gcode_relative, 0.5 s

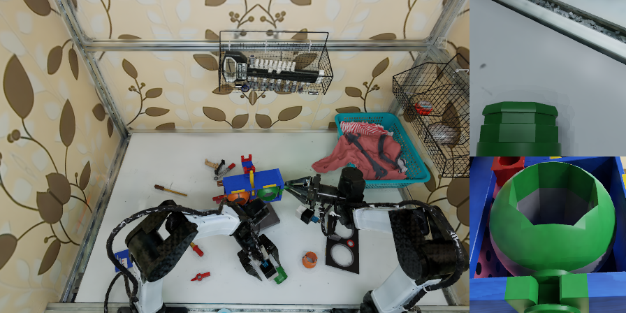R 353 -102 161, 32 94 -10, 16 5 99, 16. L 132 -33 42, -47 -52 -71, -54 81 -24, 65. Camera -120 54 893, 63 2 -78, 1 -100 -2

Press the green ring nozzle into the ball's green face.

T1 G91 G1 X0.0 Y0.0 Z0.0 A0.0 B0.0 C0.0 S13.3
T2 G91 G1 X-6.8 Y-10.1 Z-13.5 A-0.7 B0.0 C0.1 S66.5
